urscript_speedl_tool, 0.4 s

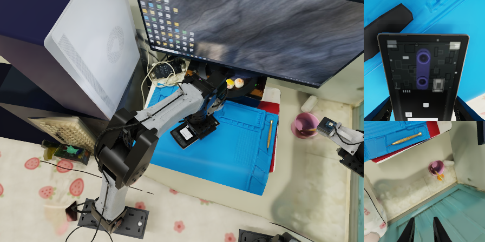R 412 583 164, 9 92 38, 58 -36 73, 26. L 46 761 286, 1 100 -2, 61 -3 -79, 80. Camera 807, 0 93 38, 100 0 0

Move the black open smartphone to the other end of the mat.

speedl(in_tool([0.000, 0.000, 0.000, 0.00, 0.00, 0.00]), a=5) # right
rq_move(184) # right
speedl(in_tool([-0.061, -0.092, 0.002, 0.01, 0.00, -0.44]), a=5) # left
rq_move(54) # left
